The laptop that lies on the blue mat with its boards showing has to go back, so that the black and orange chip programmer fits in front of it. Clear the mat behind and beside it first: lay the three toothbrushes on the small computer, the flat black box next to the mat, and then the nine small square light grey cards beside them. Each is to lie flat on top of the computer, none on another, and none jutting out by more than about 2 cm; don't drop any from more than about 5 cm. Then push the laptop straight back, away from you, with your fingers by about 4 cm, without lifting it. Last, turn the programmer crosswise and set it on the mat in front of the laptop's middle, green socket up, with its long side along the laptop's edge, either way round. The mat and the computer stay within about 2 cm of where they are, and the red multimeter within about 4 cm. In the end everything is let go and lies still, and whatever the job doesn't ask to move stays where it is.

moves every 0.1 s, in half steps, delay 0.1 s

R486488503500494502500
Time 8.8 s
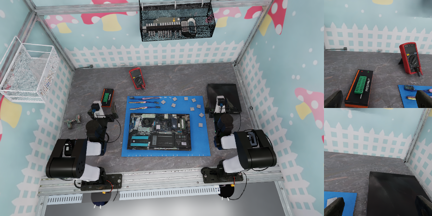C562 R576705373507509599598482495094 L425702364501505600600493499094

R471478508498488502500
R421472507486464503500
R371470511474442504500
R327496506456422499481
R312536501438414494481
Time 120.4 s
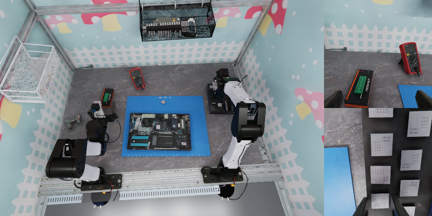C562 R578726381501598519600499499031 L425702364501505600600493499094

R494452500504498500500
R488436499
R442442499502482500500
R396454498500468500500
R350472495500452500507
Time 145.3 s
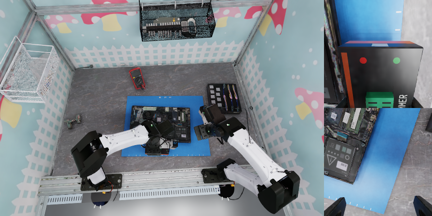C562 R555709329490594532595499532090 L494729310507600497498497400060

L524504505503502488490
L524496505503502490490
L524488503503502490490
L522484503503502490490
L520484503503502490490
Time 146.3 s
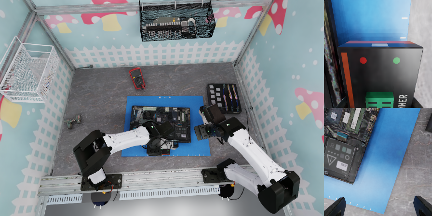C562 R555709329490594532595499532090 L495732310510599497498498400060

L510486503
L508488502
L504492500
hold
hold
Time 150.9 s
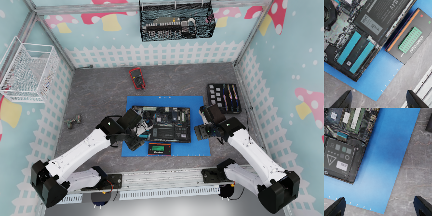C562 R555709329490594532595499532090 L470705316525595518561499421070

L366528522500394500500
L370526523502398500500
L401526516500422502500
L429526512498444504500
L460526506496466506500
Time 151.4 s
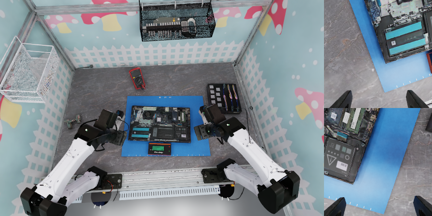C562 R555709329490594532595499532090 L447706321514593533595497469070

L476526503496480508500
L480522503496486508500
L482522501496488508500
L484522501496490508500
L484522501496490508500
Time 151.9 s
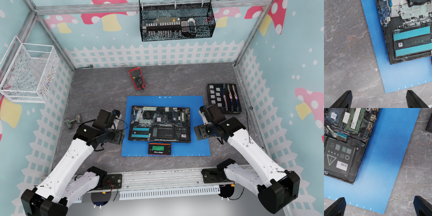C562 R555709329490594532595499532090 L445706321512593534597497476070

L486520501496492506500
L490514501496494504500
L494506502
hold
hold
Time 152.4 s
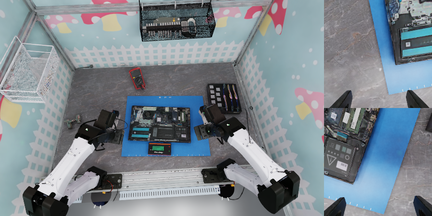C562 R555709329490594532595499532090 L444709321508594532598499480070

hold
hold
hold
hold
hold
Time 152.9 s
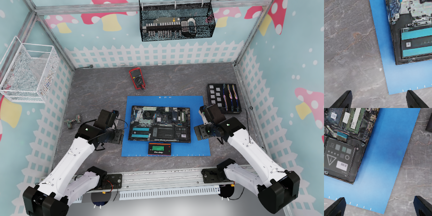C562 R555709329490594532595499532090 L443709322508594532598499480070

hold
hold
hold
hold
hold
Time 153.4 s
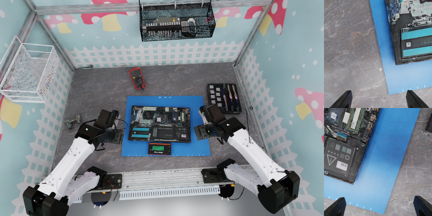C562 R555709329490594532595499532090 L443709322508594532598499480070

hold
hold
hold
hold
hold
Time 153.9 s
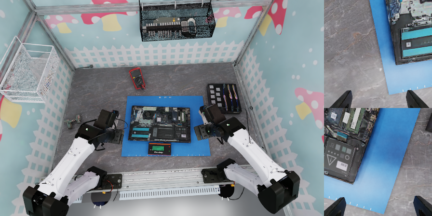C562 R555709329490594532595499532090 L443709322508594532598499480070

done
